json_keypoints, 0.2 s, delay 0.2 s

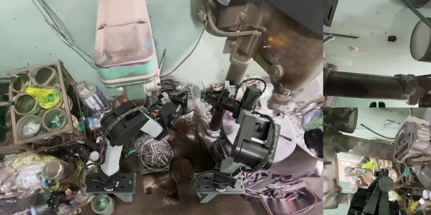R 339 -199 140, 52 85 -9, 15 -20 -97, 40. L 376 -105 116, 87 -48 3, 5 14 99, 4. Camera -184 -11 817, 56 3 -83, 1 -100 -3
{"right": {"points": [276.1, -301.1, 150.9, 334.4, -193.6, 168.9, 343.2, -205.3, 110.7]}, "left": {"points": [271.1, -47.1, 112.3, 376.5, -103.6, 127.5, 375.4, -107.0, 103.9]}}

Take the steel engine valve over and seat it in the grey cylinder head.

{"right": {"points": [275.7, -301.3, 150.3, 334.0, -193.7, 168.6, 342.8, -205.6, 109.8]}, "left": {"points": [269.4, -44.7, 115.8, 373.6, -102.8, 132.0, 373.0, -106.1, 112.3]}}
